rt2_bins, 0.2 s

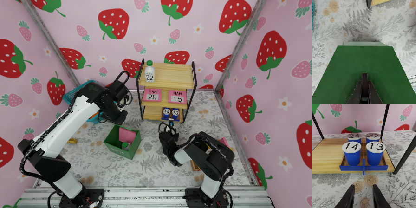R 359 -149 70, 95 -14 -27, -14 -99 0, 27. L 289 118 239, 16 -5 -99, -36 -93 -1, 9. Camera -52 -59 791, 63 0 -77, -1 -100 0

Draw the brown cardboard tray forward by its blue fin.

0 131 126 125 126 129 126 181 128 128 128 128 128 128 248
